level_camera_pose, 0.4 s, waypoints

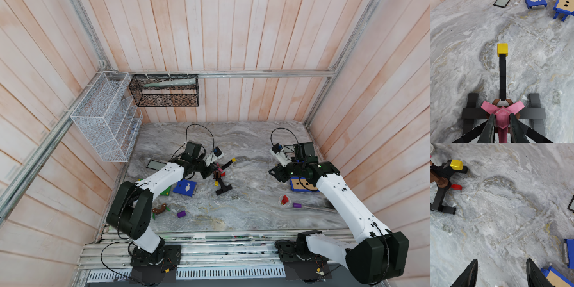R 266 702 420, -35 79 50, 81 0 58, 52. L -1 752 463, 67 66 34, 45 1 -89, 16. Camera 880, 0 78 63, 100 0 0
R566675355465579550581500558052 L500688366567566534545501411016

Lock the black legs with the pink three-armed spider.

R567675355465579550581500558053 L500689366565567537550499413000
